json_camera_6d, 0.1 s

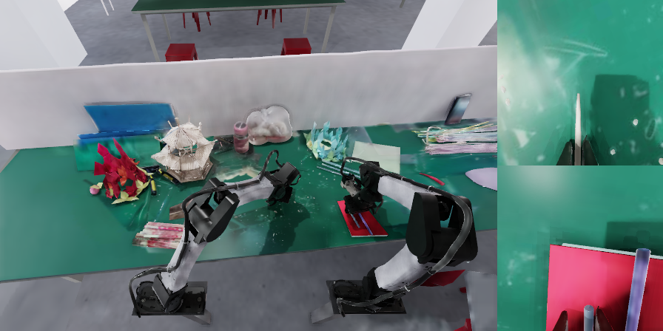R 398 176 884, -6 52 85, 97 -16 16, 18. L 131 120 944, 23 22 95, 93 25 -28, 6. Camera 825, -1 -63 -78
{"right": {"position": [0.398, 0.176, 0.884], "rotation": [-0.225, -0.840, 0.493, 0.973, -0.164, 0.165], "gripper": 0.018}, "left": {"position": [0.131, 0.120, 0.944], "rotation": [0.300, -0.943, 0.143, 0.927, 0.252, -0.279], "gripper": 0.006}}

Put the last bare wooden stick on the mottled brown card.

{"right": {"position": [0.403, 0.175, 0.884], "rotation": [-0.229, -0.837, 0.497, 0.973, -0.180, 0.144], "gripper": 0.019}, "left": {"position": [0.122, 0.146, 0.956], "rotation": [0.325, -0.924, 0.203, 0.927, 0.268, -0.262], "gripper": 0.000}}
